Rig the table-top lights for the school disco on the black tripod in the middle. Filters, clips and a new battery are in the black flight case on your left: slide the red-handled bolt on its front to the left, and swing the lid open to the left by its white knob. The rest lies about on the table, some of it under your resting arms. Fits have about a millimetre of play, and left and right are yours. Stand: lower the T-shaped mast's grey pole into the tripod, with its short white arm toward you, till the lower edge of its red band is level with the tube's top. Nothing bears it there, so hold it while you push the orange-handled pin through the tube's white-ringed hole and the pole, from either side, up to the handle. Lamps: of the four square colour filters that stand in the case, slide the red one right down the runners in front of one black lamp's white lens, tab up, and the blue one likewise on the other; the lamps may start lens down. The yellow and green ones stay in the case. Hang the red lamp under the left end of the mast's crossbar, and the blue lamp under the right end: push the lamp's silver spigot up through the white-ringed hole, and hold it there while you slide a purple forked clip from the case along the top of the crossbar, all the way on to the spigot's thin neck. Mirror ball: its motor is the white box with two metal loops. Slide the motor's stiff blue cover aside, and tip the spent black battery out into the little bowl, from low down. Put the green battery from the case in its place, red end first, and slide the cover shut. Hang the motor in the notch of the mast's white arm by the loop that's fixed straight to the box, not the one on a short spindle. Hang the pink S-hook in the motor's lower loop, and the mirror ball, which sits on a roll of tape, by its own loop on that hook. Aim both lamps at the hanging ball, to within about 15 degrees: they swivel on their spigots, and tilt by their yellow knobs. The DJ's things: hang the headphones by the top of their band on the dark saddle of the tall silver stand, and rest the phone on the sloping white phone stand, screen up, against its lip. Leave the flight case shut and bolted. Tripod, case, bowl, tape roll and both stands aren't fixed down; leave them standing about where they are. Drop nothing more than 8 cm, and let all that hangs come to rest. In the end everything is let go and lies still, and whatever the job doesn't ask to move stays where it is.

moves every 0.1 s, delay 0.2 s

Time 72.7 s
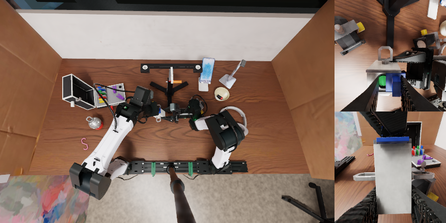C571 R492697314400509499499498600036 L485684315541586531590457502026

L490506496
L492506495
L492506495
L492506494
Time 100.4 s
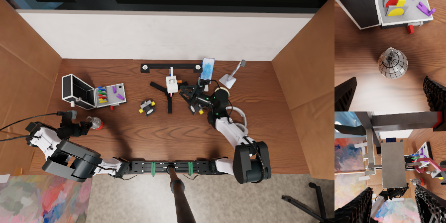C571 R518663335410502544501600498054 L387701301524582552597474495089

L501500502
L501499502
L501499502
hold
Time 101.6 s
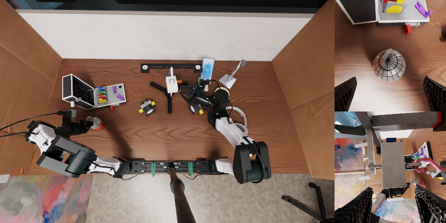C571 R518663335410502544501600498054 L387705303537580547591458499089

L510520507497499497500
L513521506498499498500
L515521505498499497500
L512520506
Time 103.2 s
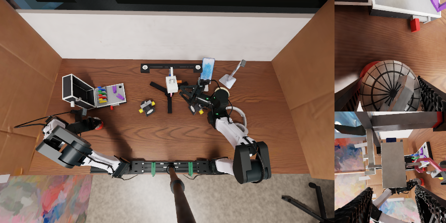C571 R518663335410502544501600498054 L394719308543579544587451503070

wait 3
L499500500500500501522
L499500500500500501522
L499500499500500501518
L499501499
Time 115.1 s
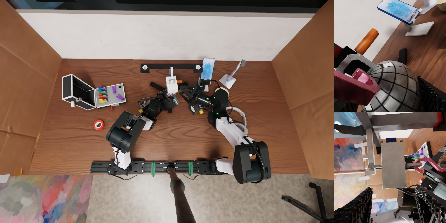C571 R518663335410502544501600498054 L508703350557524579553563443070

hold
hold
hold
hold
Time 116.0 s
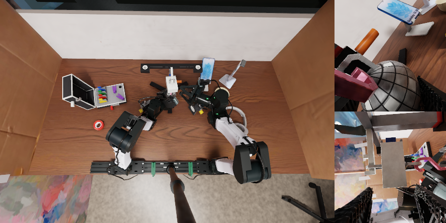C571 R518663335410502544501600498054 L509703350557524579553563443070

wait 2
L501499495501501501490
L503497490502503502490
L502498490502502502490
L499498492
L497498493
L496498494
L496498494
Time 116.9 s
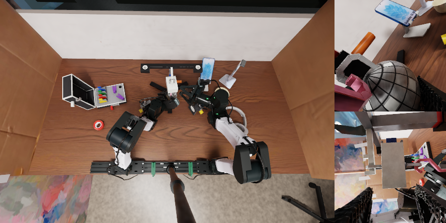C571 R518663335410502544501600498054 L510703349558524578551564443070

L496498494
L497496495
L498493498
L499491499
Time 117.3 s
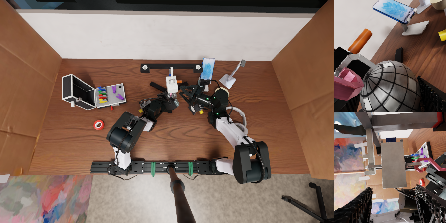C571 R518663335410502544501600498054 L509705347558525578550564442070

L500492500
L500496500
hold
hold
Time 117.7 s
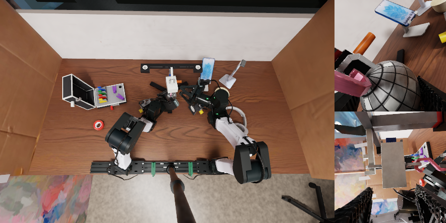C571 R518663335410502544501600498054 L509703347558523578551565443070

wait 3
L498501506499499500490
L496502512499498499490
L497501512
L499501511
L499501510
L499502510
L499502510
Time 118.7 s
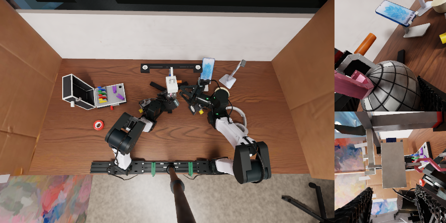C571 R518663335410502544501600498054 L509702347558523578551565444070

L499502510
L499504507
L499508504
L499508501
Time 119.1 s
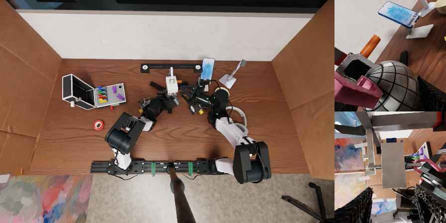C571 R518663335410502544501600498054 L509701350557522579552565445070

L499505500
hold
hold
hold
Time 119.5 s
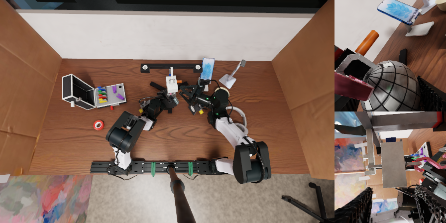C571 R518663335410502544501600498054 L509703350557523579552564444070

hold
hold
hold
hold
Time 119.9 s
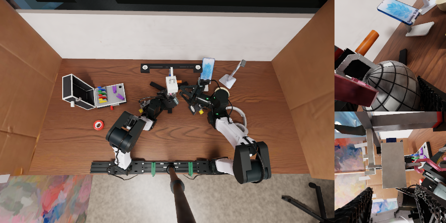C571 R518663335410502544501600498054 L509703350557523579552564444070

hold
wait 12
L498501494500499499490
L496501488500498498490
L496503487
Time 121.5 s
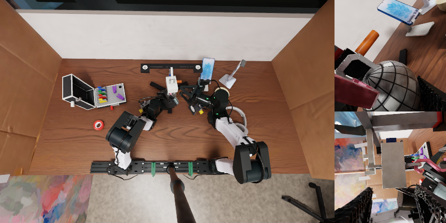C571 R518663335410502544501600498054 L509702350557522579553565445070

L497504489
L499499494
L500497495
L500497494
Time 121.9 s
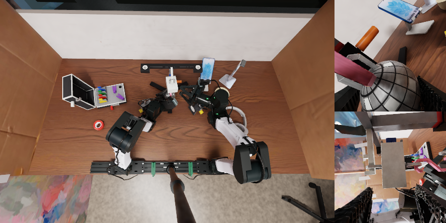C571 R518663335410502544501600498054 L507704349555523580554564445070

L501497494
L501497495
L502494497
L502493498
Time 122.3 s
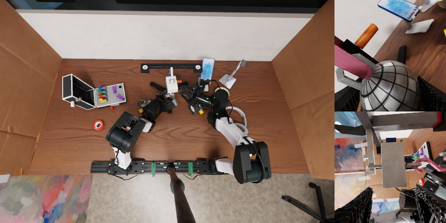C571 R518663335410502544501600498054 L507705348555524580554563444070

L502494499
L501496499
hold
hold
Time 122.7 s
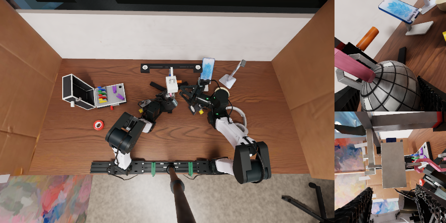C571 R518663335410502544501600498054 L507703347556522580554563445070

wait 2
L501499497500503499490
L502499493499506499490
L503499490499507499490
L504499488499508500490
L503501489499506500490
L501502490499505501490
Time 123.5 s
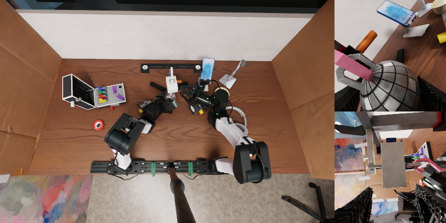C571 R518663335410502544501600498054 L508702344559522577552563442070

L500503494499503501490
L500502497
L500502499
L500503499
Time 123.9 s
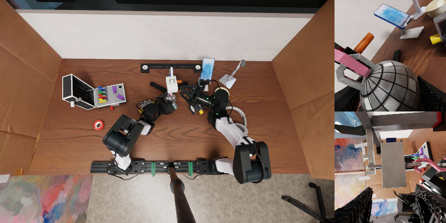C571 R518663335410502544501600498054 L508702343561522576551562441070

L500503499
L501503499
L500503499
L500502500
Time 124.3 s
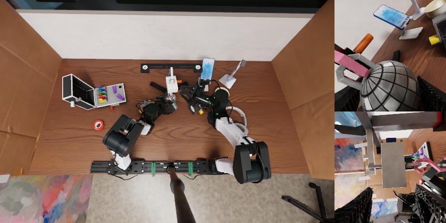C571 R518663335410502544501600498054 L508702342562522575551562440070

L499502500
L499502501
L499502501
L499502501
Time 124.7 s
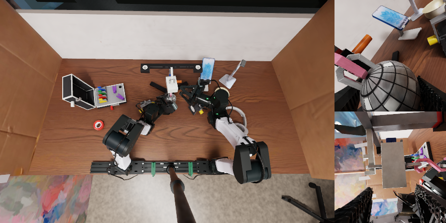C571 R518663335410502544501600498054 L508703342562523575550562440070

L499502501
L499502501
L499502501
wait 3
L499504501
L499507501499500502490
L499510501
L499513501498500502490
L500512501
L500510501
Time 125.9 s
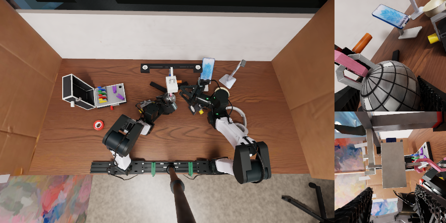C571 R518663335410502544501600498054 L508704342562524575549563440070

L501507501
L501506501
L501505501
L501505501
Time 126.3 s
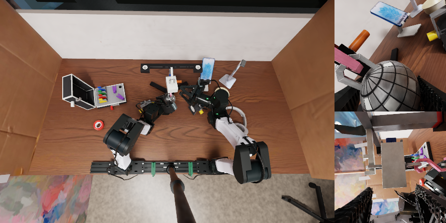C571 R518663335410502544501600498054 L508705342561525575549562439070

L501504501
hold
hold
hold
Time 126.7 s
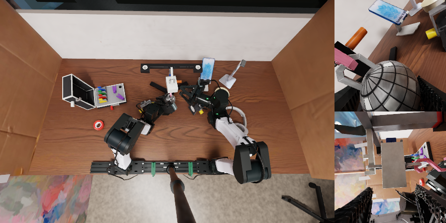C571 R518663335410502544501600498054 L508706342561525575549562439070

hold
L501499500500500500519
L501500500500500500519
L501500500500500500516
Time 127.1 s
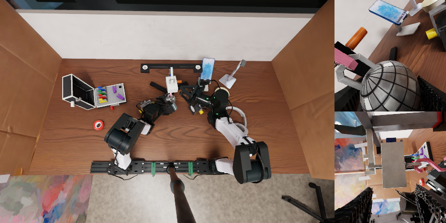C571 R518663335410502544501600498054 L508706342561525575549562439079

L500502499
L493494489500501500500
L485484480501502499500
R488503486504497496500 L477483470
